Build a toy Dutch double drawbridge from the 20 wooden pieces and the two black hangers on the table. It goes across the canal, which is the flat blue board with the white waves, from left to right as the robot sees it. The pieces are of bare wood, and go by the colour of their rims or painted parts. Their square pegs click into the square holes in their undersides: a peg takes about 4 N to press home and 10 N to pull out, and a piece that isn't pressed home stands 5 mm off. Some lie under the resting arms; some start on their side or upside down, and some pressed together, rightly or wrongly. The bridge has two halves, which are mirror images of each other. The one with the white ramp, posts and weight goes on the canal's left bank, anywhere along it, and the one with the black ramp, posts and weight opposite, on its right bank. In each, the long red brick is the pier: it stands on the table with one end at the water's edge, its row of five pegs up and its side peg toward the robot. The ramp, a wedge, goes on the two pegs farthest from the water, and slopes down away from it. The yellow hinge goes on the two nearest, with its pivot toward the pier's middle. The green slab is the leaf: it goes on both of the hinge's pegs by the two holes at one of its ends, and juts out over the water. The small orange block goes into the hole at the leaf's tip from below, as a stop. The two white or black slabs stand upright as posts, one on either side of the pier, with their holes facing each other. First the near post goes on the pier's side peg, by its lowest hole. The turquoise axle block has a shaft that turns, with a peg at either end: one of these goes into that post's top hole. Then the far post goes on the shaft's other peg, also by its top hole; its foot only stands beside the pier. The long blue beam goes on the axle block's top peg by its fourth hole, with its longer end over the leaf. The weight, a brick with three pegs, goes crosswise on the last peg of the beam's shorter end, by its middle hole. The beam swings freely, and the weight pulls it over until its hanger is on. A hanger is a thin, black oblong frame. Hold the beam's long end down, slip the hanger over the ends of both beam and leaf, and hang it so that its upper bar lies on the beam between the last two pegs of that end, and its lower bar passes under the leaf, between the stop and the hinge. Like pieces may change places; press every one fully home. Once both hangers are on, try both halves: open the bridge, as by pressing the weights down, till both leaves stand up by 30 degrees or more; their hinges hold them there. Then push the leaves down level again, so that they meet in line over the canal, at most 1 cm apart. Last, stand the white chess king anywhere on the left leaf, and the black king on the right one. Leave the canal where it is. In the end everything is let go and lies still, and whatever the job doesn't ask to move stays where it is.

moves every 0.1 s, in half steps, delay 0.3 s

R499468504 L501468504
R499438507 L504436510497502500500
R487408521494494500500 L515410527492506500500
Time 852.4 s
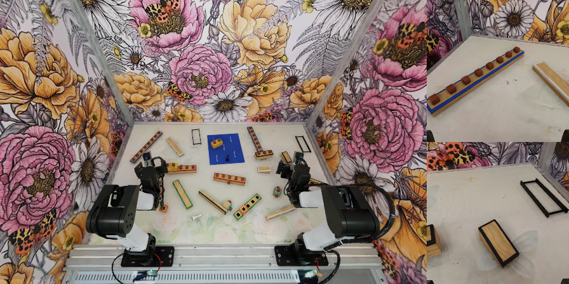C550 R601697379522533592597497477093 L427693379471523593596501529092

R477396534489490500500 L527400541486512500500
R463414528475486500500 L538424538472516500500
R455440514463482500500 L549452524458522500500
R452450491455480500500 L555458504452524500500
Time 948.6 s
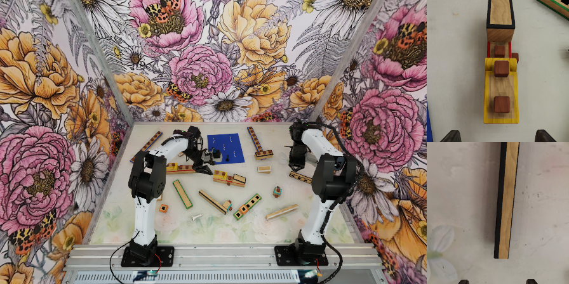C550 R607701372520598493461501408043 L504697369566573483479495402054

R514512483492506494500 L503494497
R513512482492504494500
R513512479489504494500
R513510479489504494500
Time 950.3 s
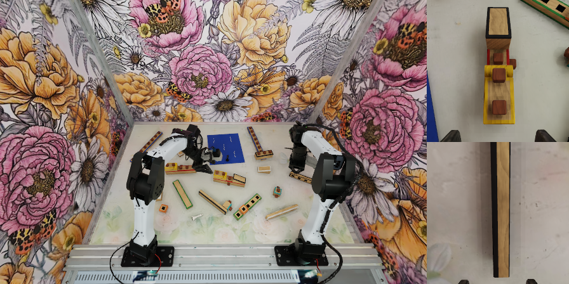C550 R609703372523597491458501409043 L504694368567573484479498402054

R501498493
R500498494
R500498494
R500498494
R507516493
R511530492499498499500
R514536492
R514534500
R511526511504496499500
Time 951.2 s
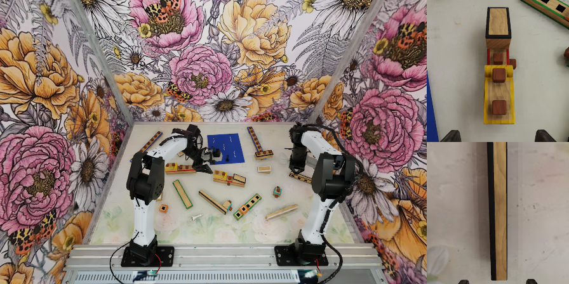C550 R609705370523597488457499410043 L504694368567573484479498402054

R508524511504496499500
R507524510504496499500
R507518507
R507516507
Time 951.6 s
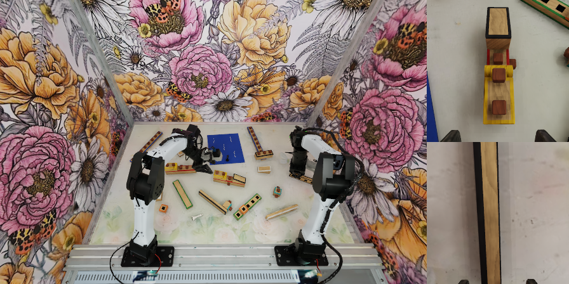C550 R611709369523596487456499410043 L504694368567573484479498402054

R507516507
R506520506
R506516506
R504510507
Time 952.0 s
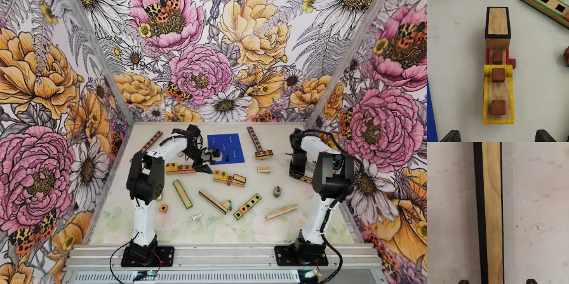C550 R611712369524596488456500410043 L504694368567573484479498402054

R504504507
R503504506
R501504504
R501504504
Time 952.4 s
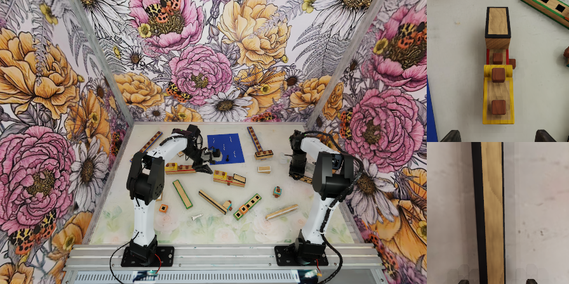C550 R612714369524596488457500410043 L504694368567573484479498402054

R501502504
R501502504
R501502504
R501502504
R501502504
R501502504
R501502504
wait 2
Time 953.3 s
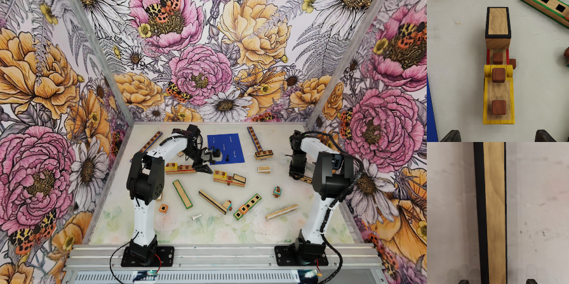C550 R612714369524597489457500410043 L504694368567573484479498402054

hold
R500500500500500500460
R501500499500500500460
R500500500500500500481
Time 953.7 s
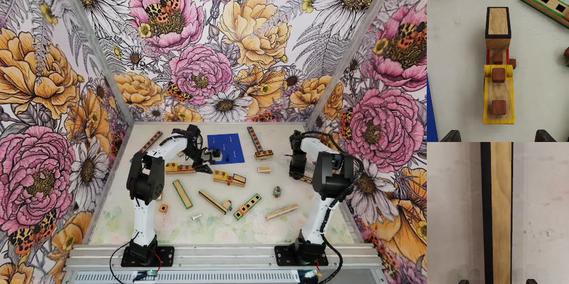C550 R612714369524597490458501409043 L504694368567573484479498402054

R500500500500500500486
R500500500500500500486
R499500499499500501486
hold
